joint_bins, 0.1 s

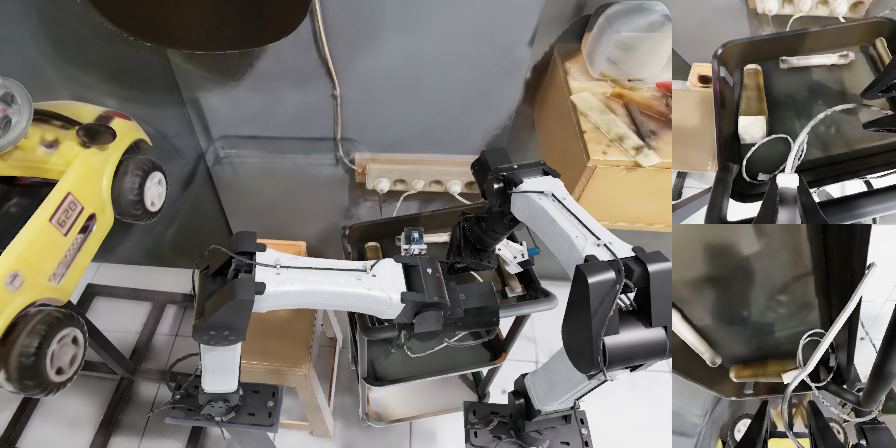R joints 15 85 68 -67 -22 107, 247 -136 137, -1 39 -92, -100 2 2, 29. L joints -80 104 86 -68 -42 -82, 176 -57 157, 68 7 -73, 8 -100 -2, 12. Camera -247 -16 887, 60 11 -79, 10 -99 -6

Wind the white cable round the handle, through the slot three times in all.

129 129 127 130 128 129 80 128 128 128 128 128 128 0
